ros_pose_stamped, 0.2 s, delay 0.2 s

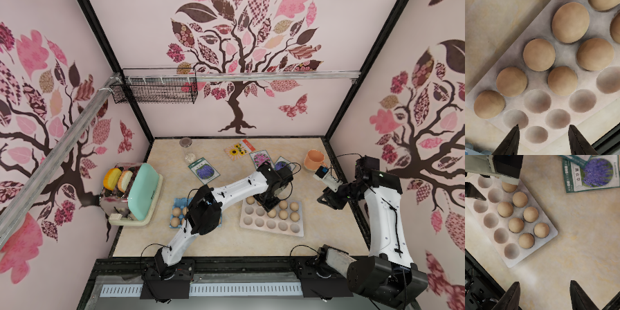R 211 -308 221, 33 34 -88, 70 -71 -1, 49. L 231 -98 105, 5 -7 -100, -81 -59 1, 50. Camera -131 43 888, 64 0 -77, -1 -100 -1
right_pose: {position: {x: 0.2106, y: -0.3076, z: 0.2210}, orientation: {x: -0.897, y: -0.368, z: -0.224, w: 0.097}}
right_gripper: {position: 0.0491}
left_pose: {position: {x: 0.2312, y: -0.0979, z: 0.1045}, orientation: {x: 0.891, y: -0.452, z: 0.037, w: 0.023}}
left_gripper: {position: 0.0500}

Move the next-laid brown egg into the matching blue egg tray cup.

right_pose: {position: {x: 0.2108, y: -0.3075, z: 0.2211}, orientation: {x: -0.897, y: -0.369, z: -0.224, w: 0.097}}
right_gripper: {position: 0.0486}
left_pose: {position: {x: 0.2247, y: -0.1260, z: 0.0943}, orientation: {x: 0.888, y: -0.457, z: 0.048, w: 0.028}}
left_gripper: {position: 0.0491}
